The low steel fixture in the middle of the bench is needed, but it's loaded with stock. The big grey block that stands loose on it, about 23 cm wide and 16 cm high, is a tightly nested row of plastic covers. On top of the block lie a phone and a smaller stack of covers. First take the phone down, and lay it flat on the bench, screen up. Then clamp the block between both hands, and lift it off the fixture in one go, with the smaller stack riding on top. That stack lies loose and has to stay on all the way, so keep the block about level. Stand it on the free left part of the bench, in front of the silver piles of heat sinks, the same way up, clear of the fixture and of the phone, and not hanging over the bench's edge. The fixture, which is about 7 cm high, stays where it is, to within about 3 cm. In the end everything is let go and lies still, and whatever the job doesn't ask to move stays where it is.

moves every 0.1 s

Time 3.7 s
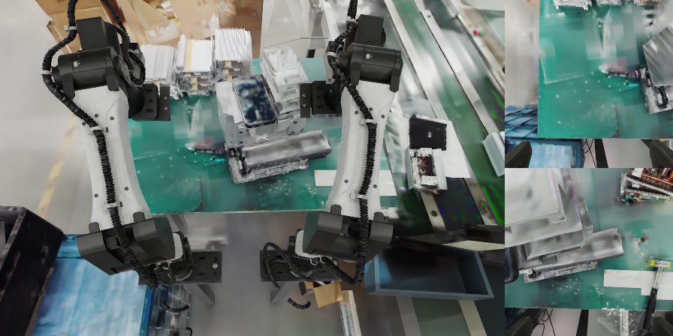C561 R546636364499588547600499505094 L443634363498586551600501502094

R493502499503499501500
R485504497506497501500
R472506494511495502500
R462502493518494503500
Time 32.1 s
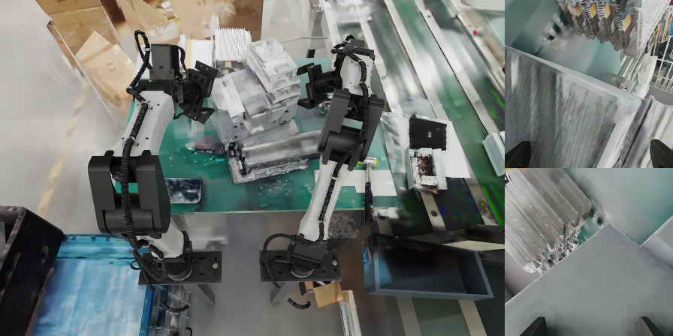C561 R531672413424558530530572437072 L479659397549560563530420553095

R445460462488490522500 L554458502515521482500
R443459460487490523500 L557455501516522481500
R442457459486490524500 L559453500517524481500
R441457458485490525500 L561451499518525482500
R439456457485490525500 L563449498519526482500
R438455457484490526500 L564446498521528482500
R437454456484489527500 L566444497522529482500
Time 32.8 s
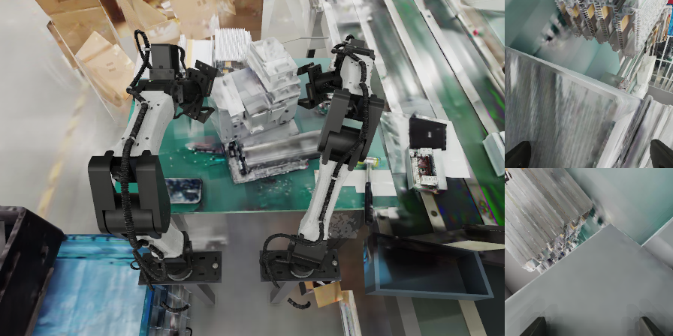C561 R531672413424558530531573438072 L479658398549560563530420552095

R436453455484489527500 L568442496523530482500
R434452454483489528500 L570440496524531482500
R433451453483489528500 L571438495526532482500
R432450452482488529500 L573435494527533481500
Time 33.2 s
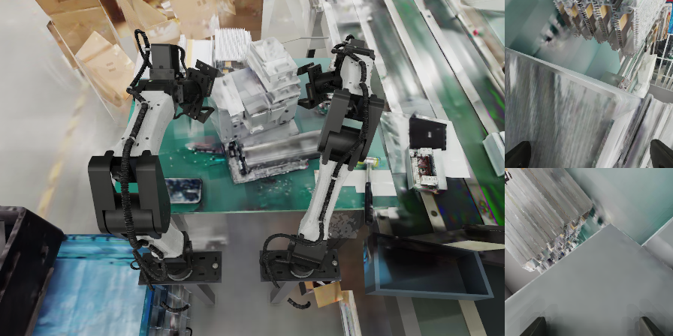C561 R531672413424558530530572438072 L480658398550559563532420550095

R430450451482488529500 L575433494527534481500
R429449450482488530500 L576431493528535481500
R428448450482488531500 L578429492529536481500
R426447449481487531500 L579427491530537480500
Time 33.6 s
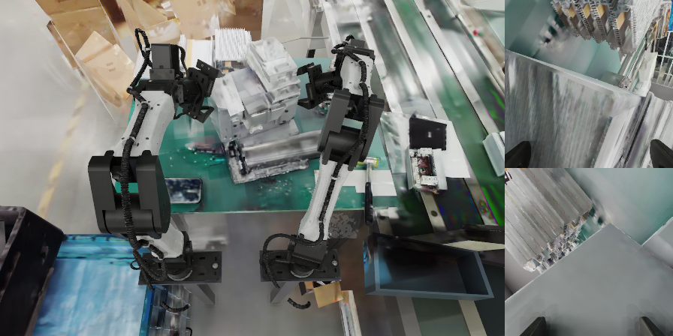C561 R531672413424557530530572438072 L480658398550559564534419548095

R425446448481487531500 L581424490531537480500
R424445447481487532500 L583422489531538479500
R423444446480486532500 L584420488532539479500
R422443445480486533500 L586418486533540479500
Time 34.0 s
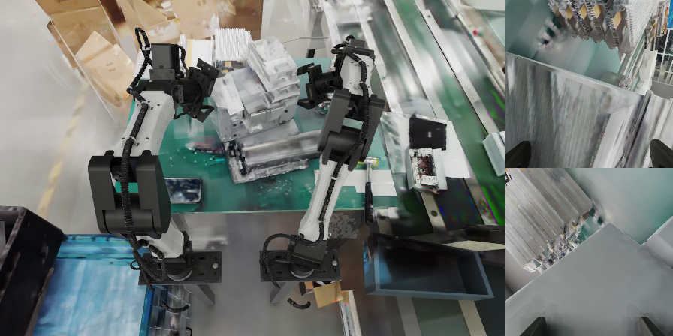C561 R531672413424557530529572437072 L480658398550559564536419546095

R420442444480486534500 L587416485534541479500
R419441444480485534500 L589414484534542478500
R418441443480485535500 L590412483535543478500
R416439442480485535500 L592410481536544478500
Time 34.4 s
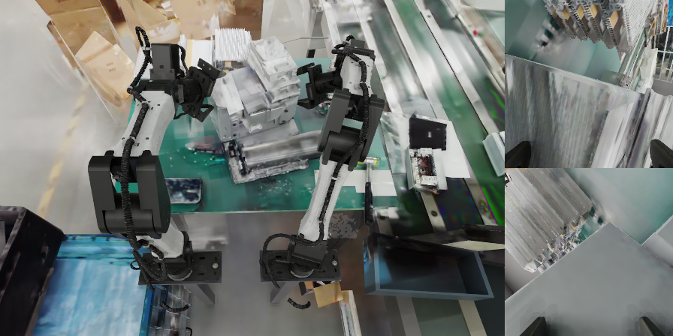C561 R531672413424557530529572437072 L480657399550558564538419544095

R415439441479484536500 L593408480536545478500
R414438440479484536500 L595407479537546477500
R413436439479484536500 L596405477537547477500
R412436439479483537500 L598402476538548476500
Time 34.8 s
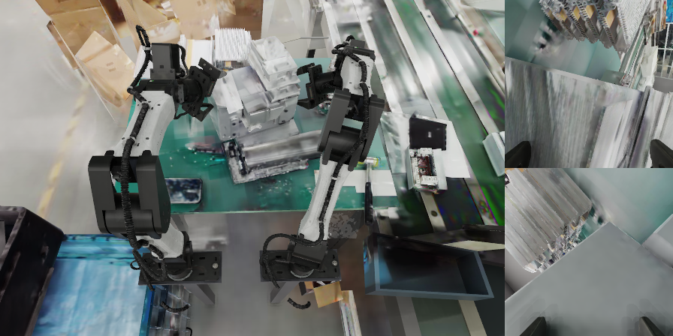C561 R531672413424557530528572436072 L480657399550557565541418541095

R410435438479483537500 L599400474539549476500
R409434437479483538500 L600398473540549476500
R408433436478482538500 L602396471540550476500
R407432435478482539500 L603395470541551475500
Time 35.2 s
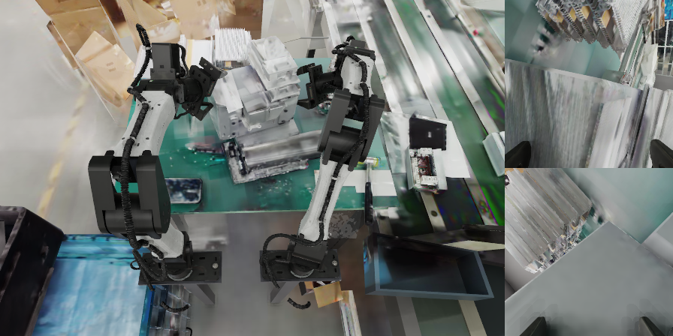C561 R531672413423557530527571435072 L480657399550557565543418538095

R406431435478482539500 L605393468541552475500
R405430434478481540500 L606391466542554475500
R405430434479481540500 L609390469543553477500
R405430434479481539500 L613388471543553479500
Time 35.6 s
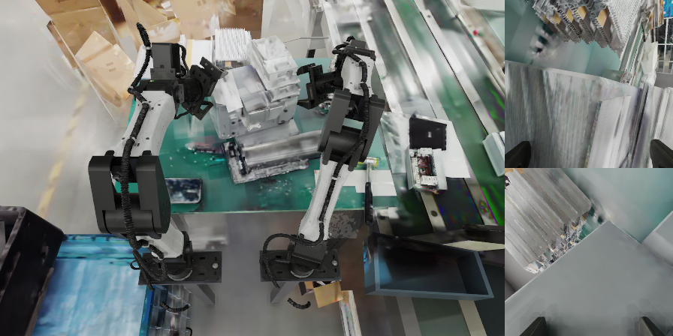C561 R531672413423557530526571434072 L480656400551556565546418535095

R404430434479481539500 L616387474543552481500
R404430434479481539500 L618385477542551481500
R403430434480480539500 L617389478540550481500
R401430434482479539500 L615394480539549480500
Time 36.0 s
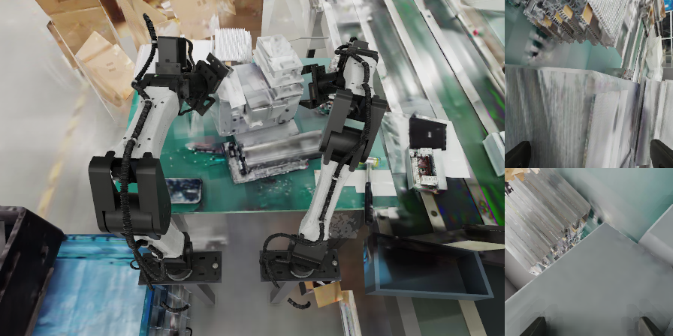C561 R532671413424556531523569432072 L483653400549557566553421530095

R399430433483478539500 L611400480537548479500
R397431433483477539500 L608405480536548478500
R397430433484477538500 L607407480536548477500
R397430433484477538500 L607407481536548477500
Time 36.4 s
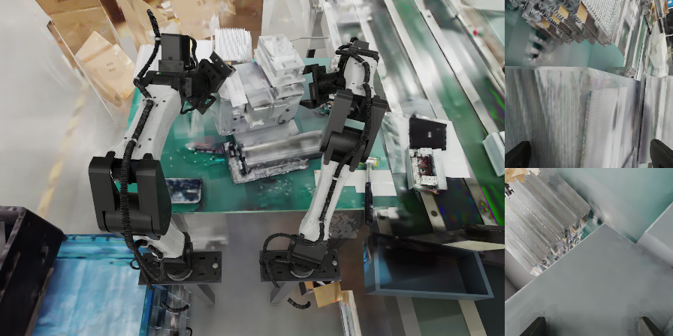C561 R533671413424556531522569431072 L484652400548559566557423527095

R397431433484477538500 L607407481536548477500
R397431433484477538500 L607407480537548476500
R397430433484477538500 L607406480536548475500
R397430433484477538500 L606406480535547475500
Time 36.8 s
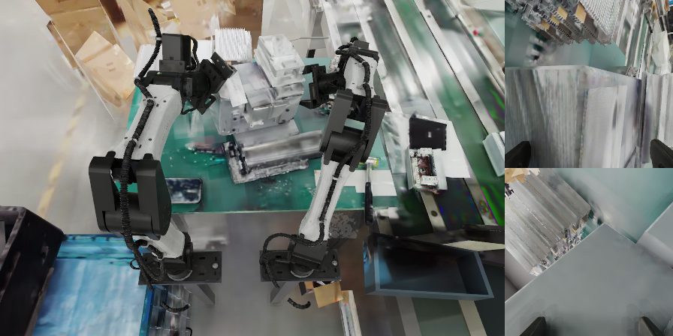C561 R533671413424556531522569431072 L484652400547559566559424526095

R397431433484477538500 L606406480535547475500
R397430433484477538500 L606406480535547474500
R397430433484477538500 L606406480535547474500
R397431433484477538500 L606406480534547474500
R397431433484477538500 L606406480534547474500
R397431433484477538500 L606406480534547474500
R397430433484477538500 L606406480534547474500
R397430433484477538500 L606406480534547474500
R397430433484477539500 L606406480534547474500
R397430433484477538500 L606406480534547474500
R397430433484477538500 L606406480534547474500
R500500500500500500500 L500500500500500500500
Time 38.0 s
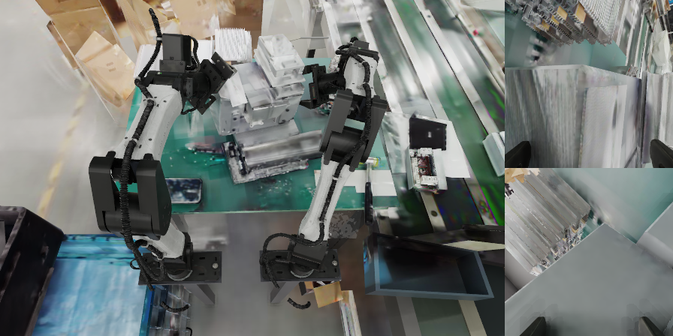C561 R533671413424556531522569431072 L484652400547559566560424525095

hold
R493497498 L502500503
R491496497 L505497504502503498500
R492496497 L508495504503503497500
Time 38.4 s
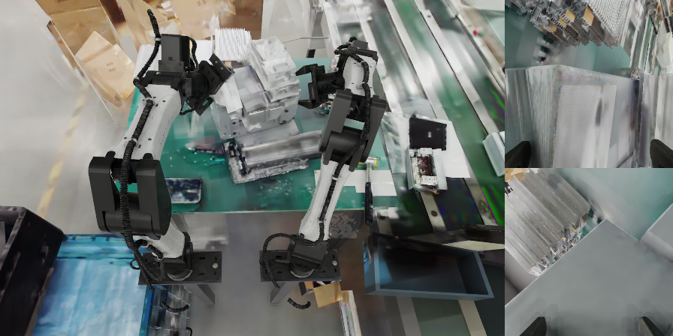C561 R532671413423556531523569431072 L482653400545561566561425527095

R492496497 L511494504503504497500
R493496497 L511494504503504497500
R495496498 L508494503503504497500
R498496499 L505495501503504497500
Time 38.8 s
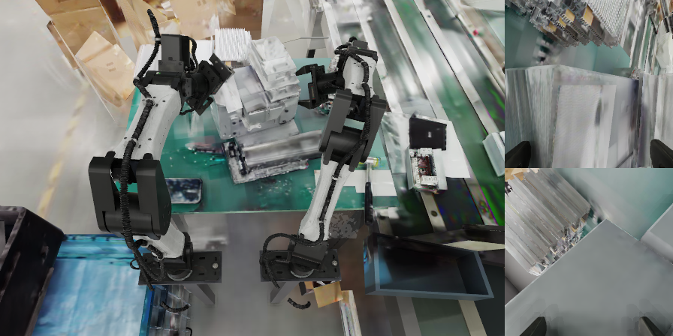C561 R532671413423556531523569432072 L482653400545561566561425527095

R503496501 L500496499503504497500
R508496503 L495498497503504497500
R510495500498499502500 L495503496502504497500
R509493497497500503500 L495509494501503498500
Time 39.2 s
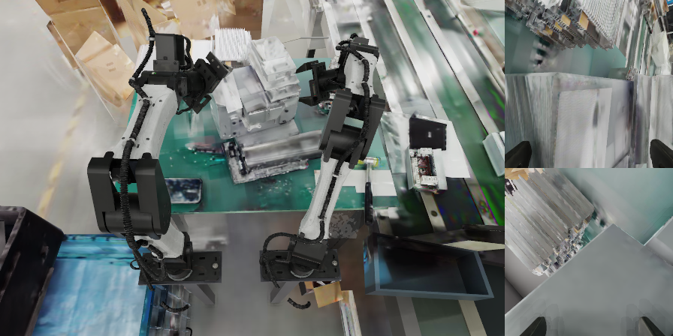C561 R533670415423557530526570434072 L481652400547558566560424524095

R510492494497500503500 L498513492500503498500
R508491494497501503500 L500514491499503499500
R507492494497500503500 L499511492
R505493494497500503500 L499510493
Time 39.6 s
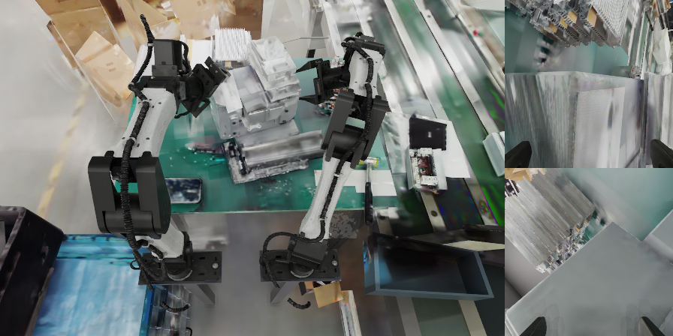C561 R535668414423557530526570434072 L480655400548558565560424524095

R506492494497500503500 L499511492
R505494494497501503500 L499509492
R504496495497501504500 L500505493
R502498496497501504500 L501502494
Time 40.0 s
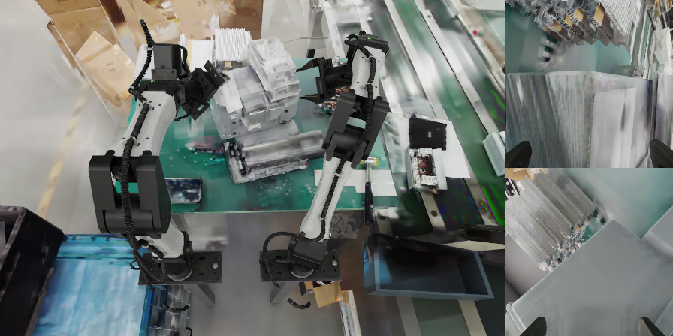C561 R537667413423557530526570433072 L479658399548559565560424524095

R501498496497501503500 L501502494
R501497497497501503500 L501502493
R501498497497501503500 L501503493
R502498498498501503500 L501502494
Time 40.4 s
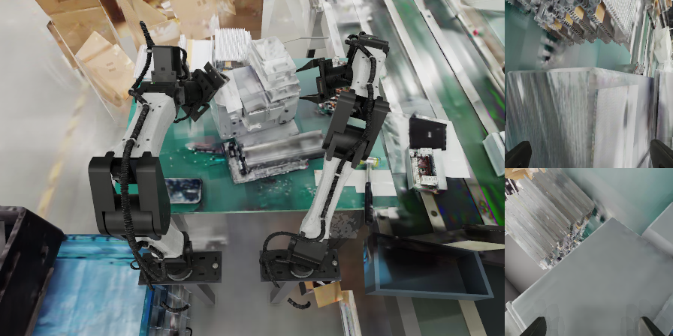C561 R537666413423556529525569432072 L479658398549558565560424524095

R501499498 L501500496
R501499499 L501499498
hold
hold
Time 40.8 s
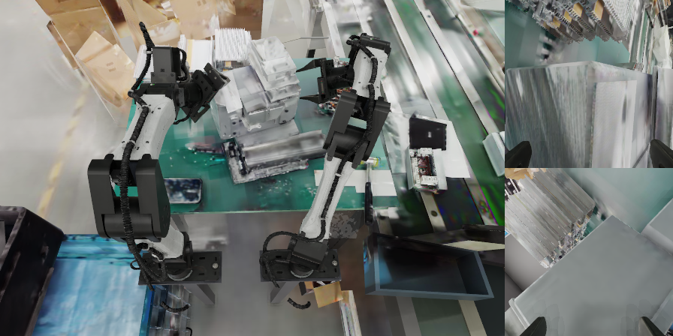C561 R537666413422555530523569432072 L479658398550558565560423523095

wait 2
R499500500501500500500 L499501501498500499500
R499500500503500500500 L499501502496501498500
R498501499505501500500 L500503503492502496500
R497501498508502500500 L500504505488503494500
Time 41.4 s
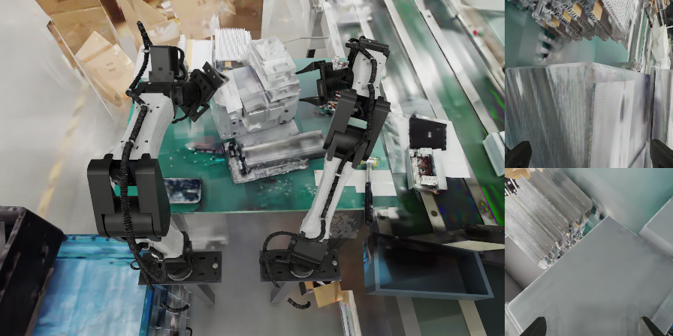C561 R536669412421554529522569431072 L479657398551558564558422523095

R497495498511503500495 L501508506485504493500
R498482501516503499495 L502514504481505493500
R498476504518503498500 L503517500480505492500
R498478505518504498500 L504516499479505492500
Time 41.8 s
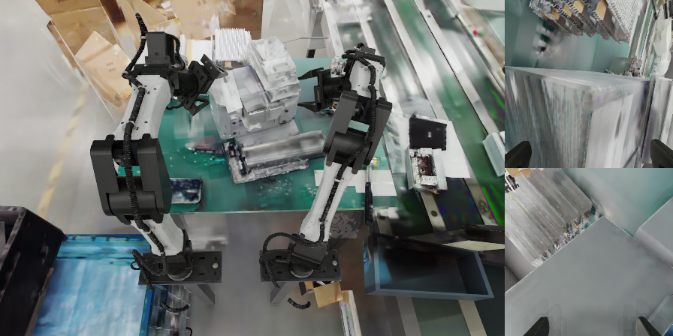C561 R535671410421552534520573435068 L479657401557561555555422530095

R498482504516504499500 L504516497479505492500
R498485503516504499500 L503515498479505492500
R498484504516503499500 L503516497479505491500
R498482504517503499500 L503516496478506491500
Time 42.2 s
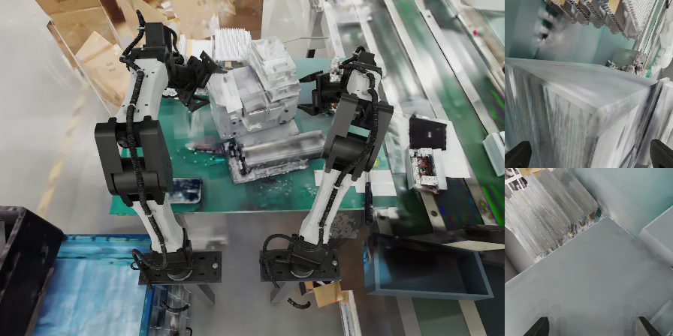C561 R534672409422549540518578441068 L479658403562564544552424538095

R499481505515503499500 L504515493482504493500
R499481505512502499500 L505513491486503495500
R500481505510501498500 L505512489488502496500
R500482504508501498500 L504510493491502497500
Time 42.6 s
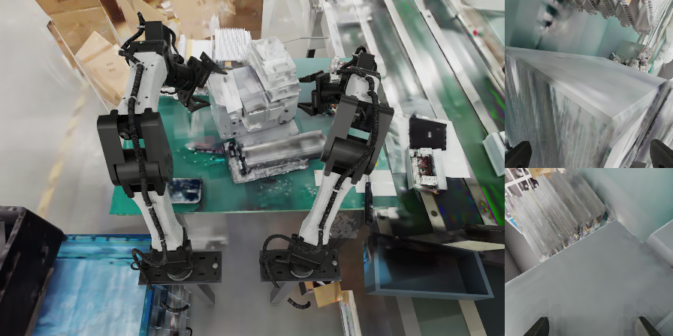C561 R534671410423546544518582445068 L479660402565566538551425543095

R500483502507501498500 L503509495492501498500
R499483502507501499500 L503509497493501498500
R499485501506501499500 L502509497493501498500
R499491501504500499500 L502507498495501499500
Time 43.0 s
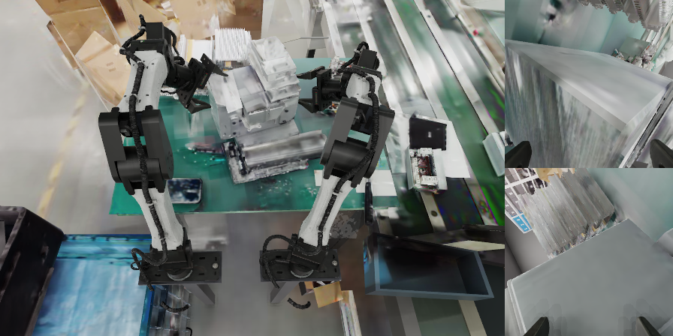C561 R534667410424545547518584449068 L479662402566567534550427546095

R500498501 L502504498497500499500
R500503500
R500503500
R500503500
R500503500
R500503500
R500503500
R500503500
R500503500
R500503500
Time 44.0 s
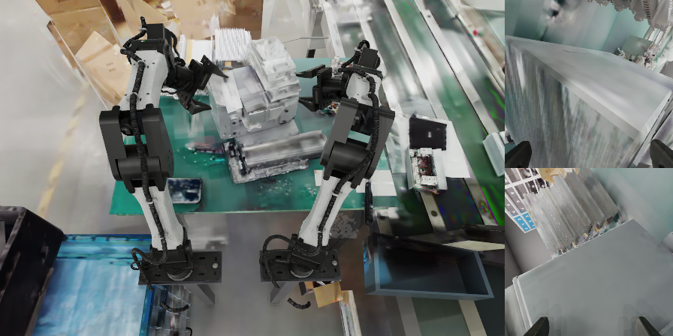C561 R534666411424544548518585450068 L480662401567567533550428548095

R498503499 L502504500
R496503499 L504509499
R489500495499498502500 L509510500500501499500
R482497493499496504500 L513512499498502499500
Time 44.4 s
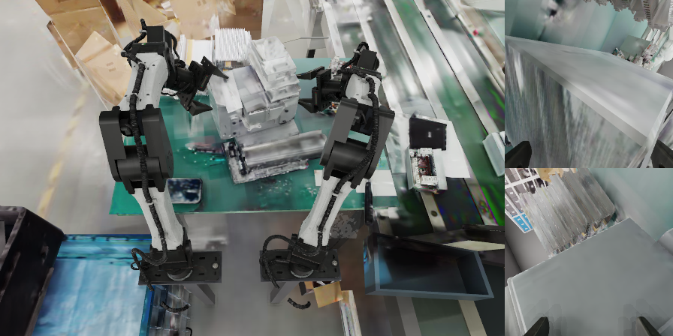C561 R533668410424545547518584449068 L480663401568565533548426547095

R468493485497492508500 L526506498499505495500
R457489479495488512500 L538500497499509491500
R447486471492485516500 L544496495500511488500
R437484464489482520500 L554492493500514484500
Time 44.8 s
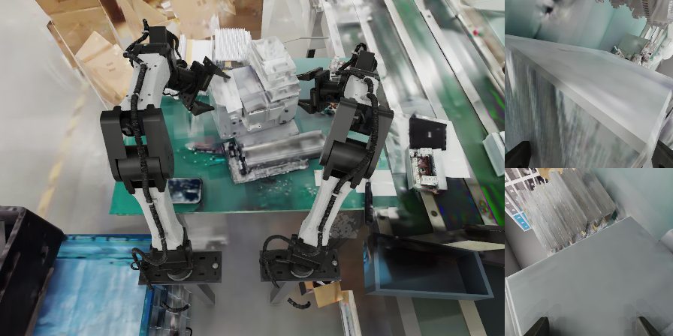C561 R533668410423544547518585450067 L481663402569565533547425547095

R435483462488481521500 L555496491499513484500
R433481461488480522500 L557499489498512485500
R433482461487481523500 L557499490499511486500
R434482461486481523500 L557499491500511487500
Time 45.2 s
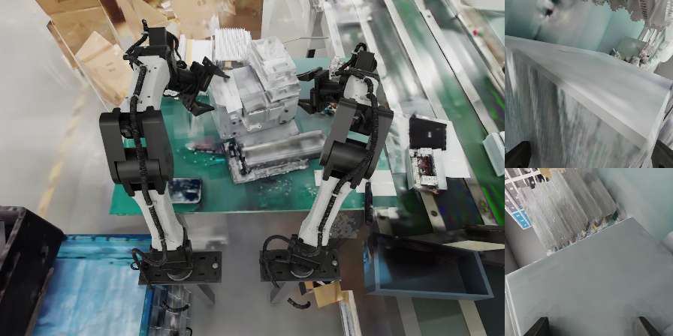C561 R533668410423544547520586452067 L481663402568564536546425547095

R434482461486481523500 L557499490500511488500
R434482461485481523500 L558499489500511488500
R434482461485481523500 L559499490501512488500
R434482461485481523500 L560498491502513488500
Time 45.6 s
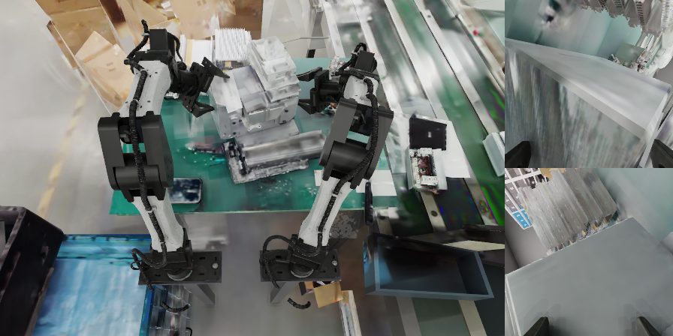C561 R533668410423544547520586453067 L481663402565564540545425547095

R432482459483481524500 L565478490513517484500
R430482457482481525500 L570459489525521481500
R427481454480480526500 L574442484534525479500
R425481452479479527500 L578426480540530477500
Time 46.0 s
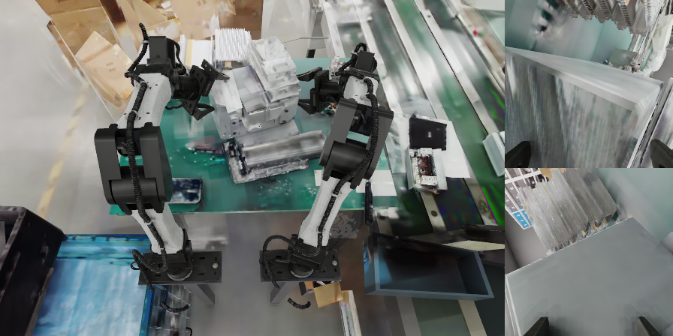C561 R533668410423544547520586453067 L481662401563559550545419538095

R424477452479478528500 L581416479541532478500
R422473451480477530500 L584407478541534478500
R421472450479477531500 L586406477540535479500
R420472450479476531500 L587404475541537479500
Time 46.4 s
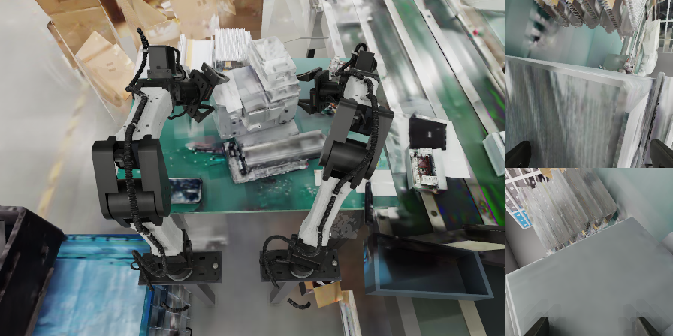C561 R533668410423544547520586453067 L481661400561555557546417530095

R419472449478475532500 L590402473542538479500
R418471449477475532500 L592400470543539479500
R417471448477475533500 L594399468543541480500
R416471448477474534500 L596397465544542480500
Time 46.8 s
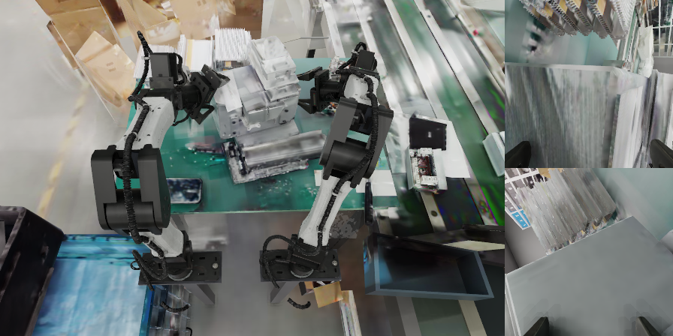C561 R533668410423544546520585451067 L481661400558551564547415524095

R415471447477474534500 L597395463544544480500
R414471446477474535500 L599393460545545479500
R413470446476474535500 L601392458545546479500
R412470445476474536500 L603390456547548479500
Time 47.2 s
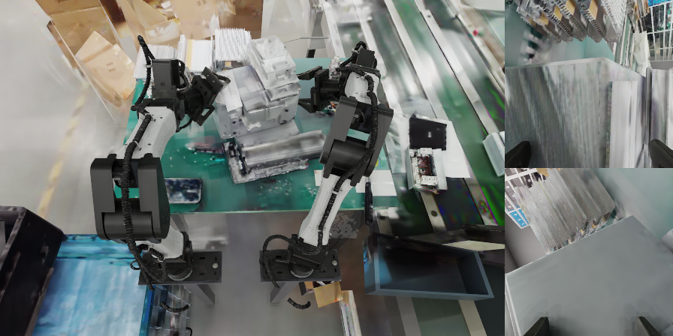C561 R533668410422545544521584450067 L481661399555547569549415519095

R411470444475474536500 L604388453547549480500
R410470444475474536500 L606387451548551480500
R409470443474474537500 L608386448548552480500
R408470443474474537500 L610384445549553481500
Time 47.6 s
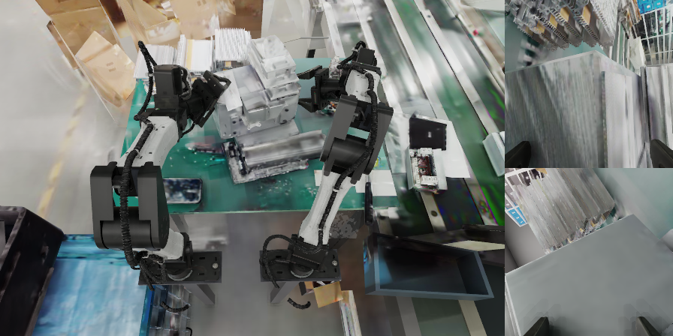C561 R533668410421545543521584450067 L481660398553542574550414513095

R407470442474474537500 L611383442550555481500
R406470442473474537500 L613381440550556481500
R405470442472474537500 L615382436550558481500
R404470442472475536500 L617383433549560481500
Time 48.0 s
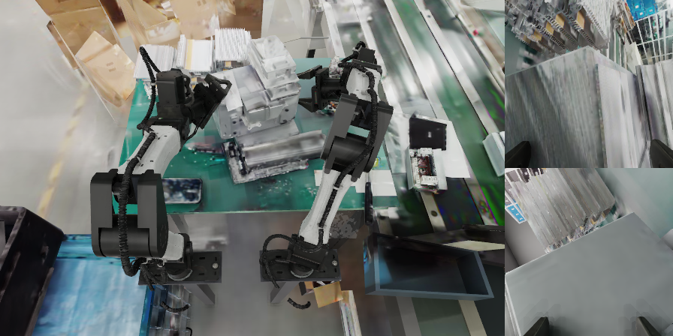C561 R533668410420544541521584450067 L482660397550537578552415508095

R404470442471475536500 L619382430550561481500
R403471441471475536500 L620381428550563481500
R402470441471475536500 L619381429548563481500
R403470441471476536500 L619381430546564482500
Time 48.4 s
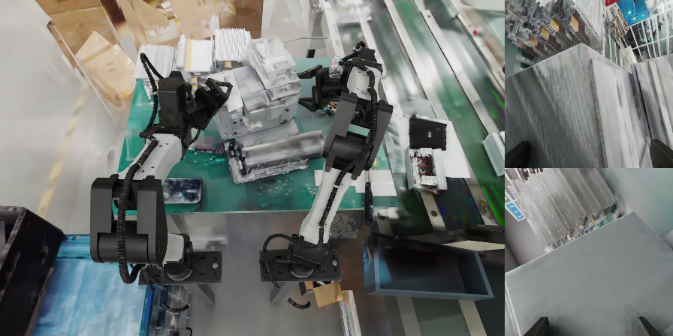C561 R533668410419544539521584450067 L482660397549533581552415503095

R403470441470476535500 L618381431545564482500
R403470441470477535500 L618381431544564482500
R403470441471477535500 L618381431544564482500
R403471440471477535500 L618381431544564482500
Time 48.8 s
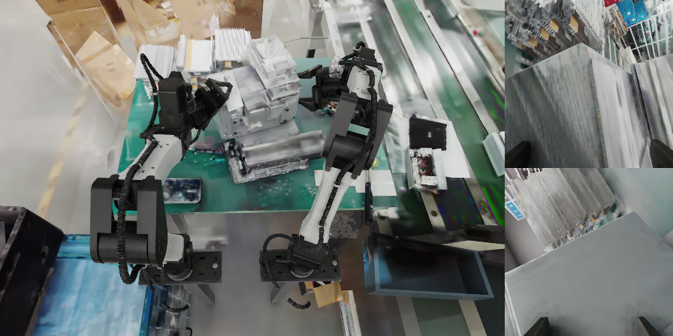C561 R533668410419544539522584450067 L482660397549532581552415503095

R403471440471477535500 L618381431544564482500
R403471440471477535500 L619381431544564483500
R403470441471477535500 L618381431544564483500
R403471440471477535500 L618381431544564483500
R403470441471477535500 L618381431544565483500
R403470441471477535500 L618381431544565483500
R403471441471477535500 L618382431544565483500
R403471440471477535500 L618381431544565483500
R403471440471477535500 L619382431544565483500
R500500500500500500500 L500500500500500500500
hold
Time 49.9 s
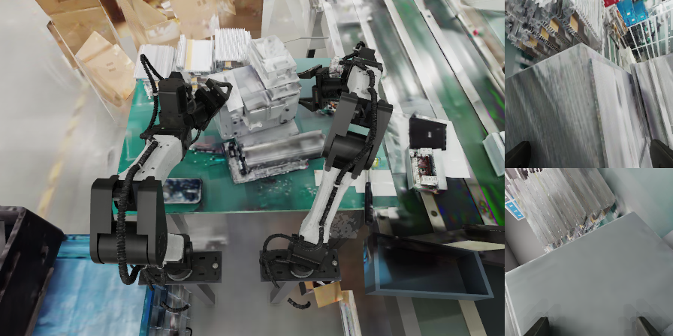C561 R533668411419544539522584451067 L482660396549532581552415502095

R492499498 L506497500
R489498496498497502500 L507494502502502499500
R489498496498497502500 L507494502502502499500
R489498496498497502500 L507494502502502499500
R491499497498497502500 L502494500502502499500
R493499498499498502500 L497494497502502500500
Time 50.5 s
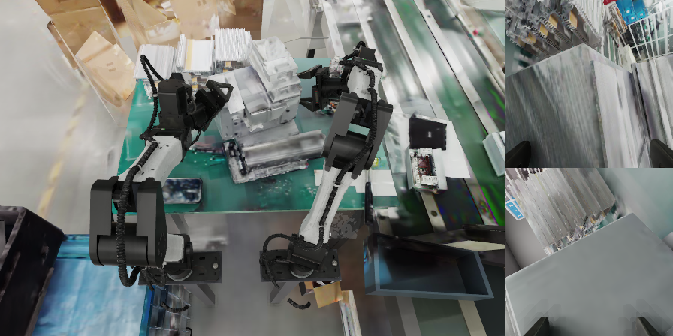C561 R533668411419544539522584451067 L483660396550532580552414502095

R497499499498498502500 L491494496499503499500
R501500501498498502500 L486495495495503498500
R504500502498498502500 L487494499489503498500
R506501503 L488491505486502499500
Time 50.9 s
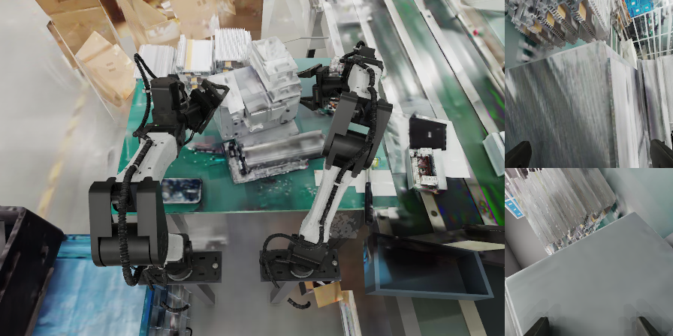C561 R533668411418543538522584450067 L481660394554537576548413508095

R507502502499500501500 L493494509481503499500
R509502502499502500500 L494505507476503499500
R509502502499503499500 L494511505472503499500
R509502502499504499500 L494513502471503499500
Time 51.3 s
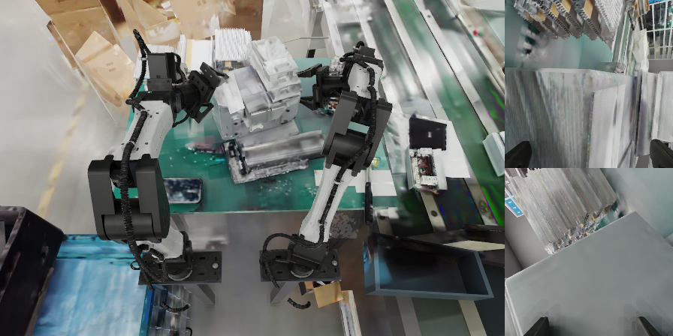C561 R533668411418543537522584450067 L481657399558550564547415525095

R508502502499504499500 L494511499479502499500
R508501501498505498500 L494512497480502499500
R508499501499506497500 L494511497478502499500
R508498501499506497500 L494506501483502500500
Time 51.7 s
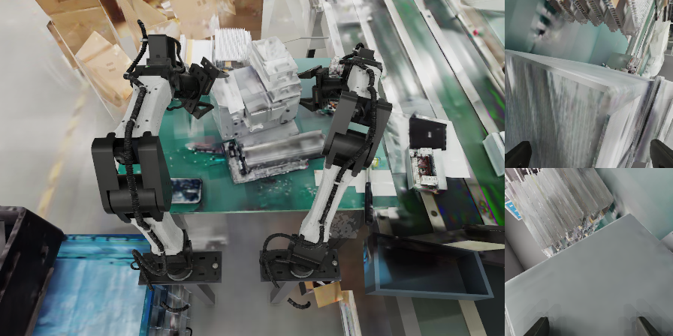C561 R533669411418543538520583448067 L481658400560561551546421540095

R507495501500506496500 L493506500481502500500
R506494501500506496500 L494508497478503499500
R507494501501506496500 L494507499482502499500
R507494501501505496500 L494510495487502500500
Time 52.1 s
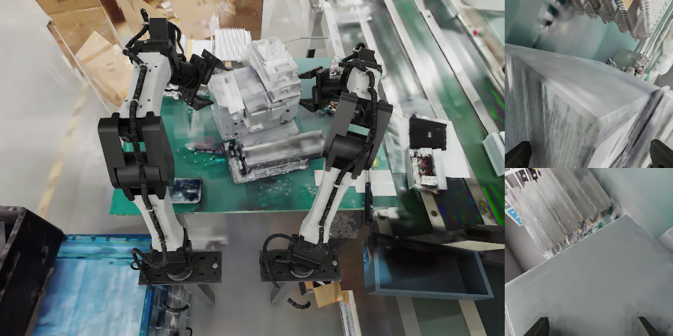C561 R533669411420545540519582446067 L481659402562568540546428552095

R506494502502504496500 L494510489491501500500
R506495502502503497500 L494505494495501501500
R506496501502502497500 L493503498
R505496501502502497500 L493502500
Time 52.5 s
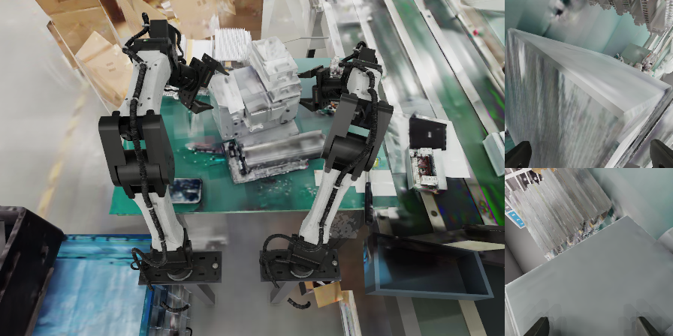C561 R534668411421545541519582446067 L480660400562570536546431555095

R504497501501501497500 L494503500
R502499501 L497503500
L499502500
hold
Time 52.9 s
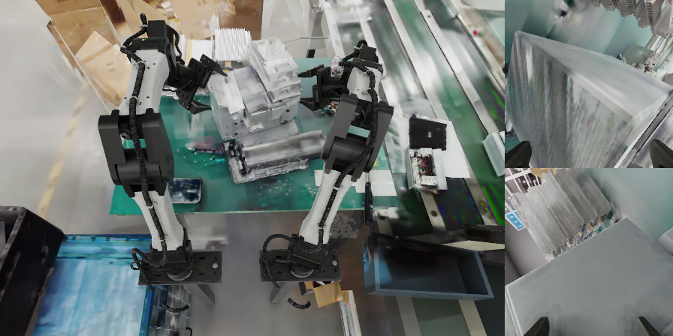C561 R534668411422547542520582446067 L479660400562570534547431556095

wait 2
R500496501501500501500 L503503502500500499500
R500494501503500501500 L506506503500501498500
R497494500 L508509504
R495494499 L510510505
R484495492499497504500 L520501506504504494500
